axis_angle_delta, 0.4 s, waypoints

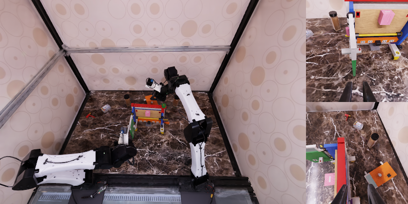R 432 -52 282, 19 71 -68, 98 -19 8, 31. L 205 82 171, 86 -13 -50, -14 -99 2, 19. Camera -121 -72 885, 64 2 -77, 2 -100 -1

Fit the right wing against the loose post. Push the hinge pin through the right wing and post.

right position: 7.1 -1.5 -5.0; rotation: 0.39 -0.35 -0.85 7.3; gripper: 3.0
left position: -3.3 2.9 -0.6; rotation: 0.77 0.36 -0.53 17.4
